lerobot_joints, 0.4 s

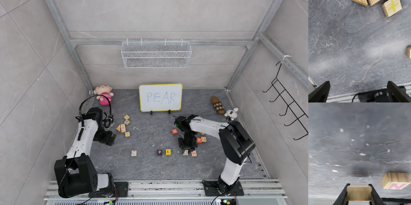R joints 35 105 65 -65 -12 33, 188 -127 26, -33 3 -94, -1 -100 -3, 29. L joints 9 78 61 -72 0 25, 221 339 114, 2 0 -100, -29 -96 0, 93. Camera -124 72 884, 63 -1 -77, -1 -100 1
{"right_j1.pos": 35.1, "right_j2.pos": 105.1, "right_j3.pos": 65.3, "right_j4.pos": -64.7, "right_j5.pos": -12.0, "right_j6.pos": 33.4, "right_grip.pos": 31, "left_j1.pos": 8.6, "left_j2.pos": 77.5, "left_j3.pos": 61.1, "left_j4.pos": -72.1, "left_j5.pos": -0.4, "left_j6.pos": 25.3, "left_grip.pos": 99}

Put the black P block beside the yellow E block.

{"right_j1.pos": 35.7, "right_j2.pos": 105.8, "right_j3.pos": 63.6, "right_j4.pos": -62.9, "right_j5.pos": -10.2, "right_j6.pos": 34.0, "right_grip.pos": 46, "left_j1.pos": 16.9, "left_j2.pos": 82.3, "left_j3.pos": 63.6, "left_j4.pos": -71.1, "left_j5.pos": -0.6, "left_j6.pos": 21.3, "left_grip.pos": 100}
